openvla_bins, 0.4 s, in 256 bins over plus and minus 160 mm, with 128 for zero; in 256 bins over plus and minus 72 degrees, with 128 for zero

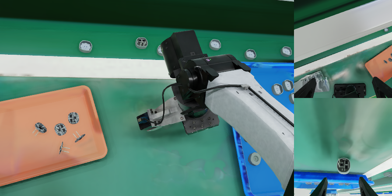R 106 30 743, 17 23 96, -28 -92 27, 53. L -387 -145 389, -11 -11 99, 94 33 14, 94. Camera 705, 26 -34 -90

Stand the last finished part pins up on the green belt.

126 130 135 129 127 125 122 128 128 128 128 128 128 255
